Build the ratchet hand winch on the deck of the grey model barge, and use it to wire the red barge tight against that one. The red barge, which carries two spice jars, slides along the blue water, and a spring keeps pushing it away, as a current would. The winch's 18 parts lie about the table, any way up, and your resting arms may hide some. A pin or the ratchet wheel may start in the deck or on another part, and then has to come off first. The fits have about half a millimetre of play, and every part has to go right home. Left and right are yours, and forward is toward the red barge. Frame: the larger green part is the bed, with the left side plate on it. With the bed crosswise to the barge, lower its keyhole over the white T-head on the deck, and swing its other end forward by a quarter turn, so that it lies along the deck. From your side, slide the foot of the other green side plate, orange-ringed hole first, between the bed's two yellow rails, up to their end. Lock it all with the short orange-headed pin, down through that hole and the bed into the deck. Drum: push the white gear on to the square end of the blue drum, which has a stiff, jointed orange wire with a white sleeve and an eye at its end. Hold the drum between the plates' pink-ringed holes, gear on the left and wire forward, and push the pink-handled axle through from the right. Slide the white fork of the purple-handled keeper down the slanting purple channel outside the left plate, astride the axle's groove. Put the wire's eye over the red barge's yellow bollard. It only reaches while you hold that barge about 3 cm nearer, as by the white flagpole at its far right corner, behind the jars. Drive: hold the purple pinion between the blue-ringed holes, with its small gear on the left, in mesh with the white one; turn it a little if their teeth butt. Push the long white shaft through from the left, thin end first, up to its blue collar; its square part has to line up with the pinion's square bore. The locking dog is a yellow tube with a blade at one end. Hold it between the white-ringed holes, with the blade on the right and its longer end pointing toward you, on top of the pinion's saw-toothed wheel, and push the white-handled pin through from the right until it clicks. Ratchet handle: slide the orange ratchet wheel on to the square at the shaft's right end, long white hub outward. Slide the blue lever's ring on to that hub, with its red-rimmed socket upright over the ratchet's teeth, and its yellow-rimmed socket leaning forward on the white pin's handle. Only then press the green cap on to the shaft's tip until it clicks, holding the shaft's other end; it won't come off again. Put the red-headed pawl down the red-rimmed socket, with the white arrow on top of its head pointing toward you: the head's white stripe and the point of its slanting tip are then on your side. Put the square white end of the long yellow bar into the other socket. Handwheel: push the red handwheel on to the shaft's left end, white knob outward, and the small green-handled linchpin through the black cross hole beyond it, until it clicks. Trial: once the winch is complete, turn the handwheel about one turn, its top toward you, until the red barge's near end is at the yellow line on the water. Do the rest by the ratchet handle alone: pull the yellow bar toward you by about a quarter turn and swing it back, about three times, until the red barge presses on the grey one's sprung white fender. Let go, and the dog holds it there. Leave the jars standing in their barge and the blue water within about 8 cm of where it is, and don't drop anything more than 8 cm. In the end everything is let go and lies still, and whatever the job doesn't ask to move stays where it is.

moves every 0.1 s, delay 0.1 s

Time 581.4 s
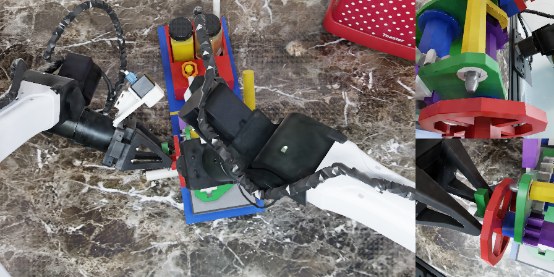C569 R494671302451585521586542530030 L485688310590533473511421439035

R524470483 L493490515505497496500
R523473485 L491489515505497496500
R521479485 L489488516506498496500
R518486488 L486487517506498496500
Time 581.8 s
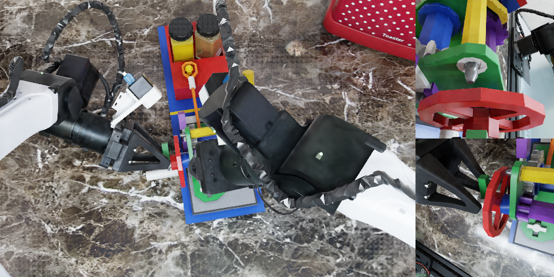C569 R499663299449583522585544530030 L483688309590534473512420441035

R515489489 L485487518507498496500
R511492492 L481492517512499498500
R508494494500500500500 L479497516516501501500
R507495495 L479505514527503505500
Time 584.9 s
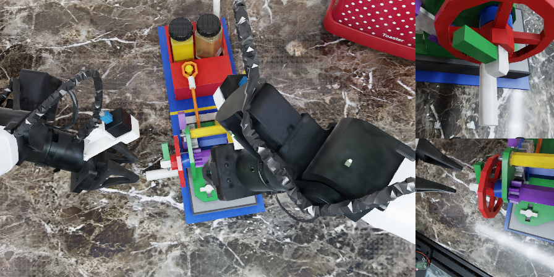C569 R503659296450584522585543530030 L470693308578562495515474405035

L517513503
L520518499
L518519498
L514519499498498502500
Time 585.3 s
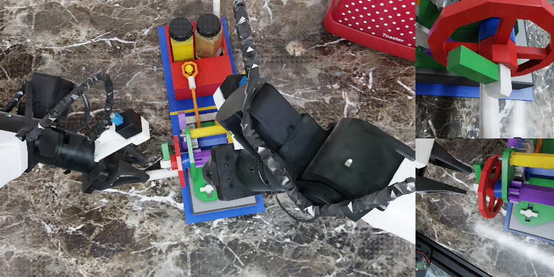C569 R503659296450584522585543530030 L475695308579561496514475404032

L510518499498498502500
L507517498498499503500
L503515498498499503500
L501512498498499503500
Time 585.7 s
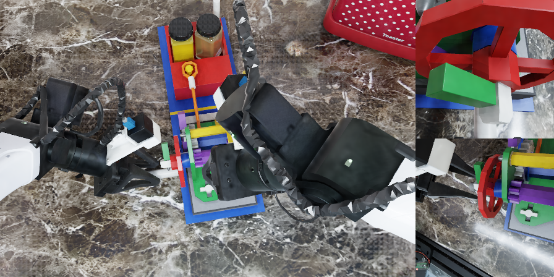C569 R503659296450584522585543530030 L478698308580560495514474404032

L499511498499498503500
L499510498499499504500
L499510498499499504500
L499509498499499504500
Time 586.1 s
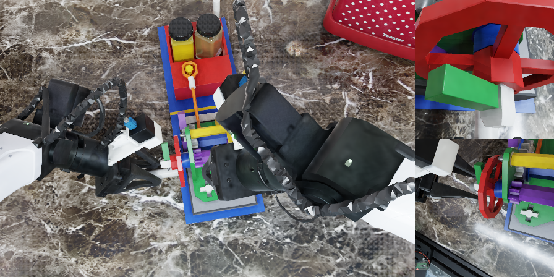C569 R503659296450584522585543530030 L479698308580560495514474405032

L499509498499499503500
L499507499
L499505500
hold
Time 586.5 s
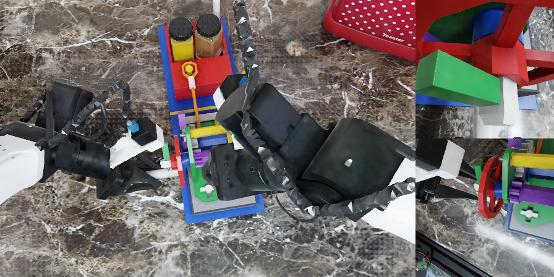C569 R503659296450584522585543530030 L478701307578562495515473405032

hold
hold
hold
L500500499500500500495
L500500499500500500495
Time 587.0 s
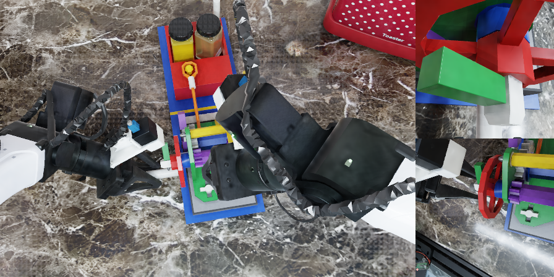C569 R503659296450584522585543530030 L478701307578563495516473405031

L500500499500500500495
L500499500500500500495
L500499500500500500495
L500499500500500500495
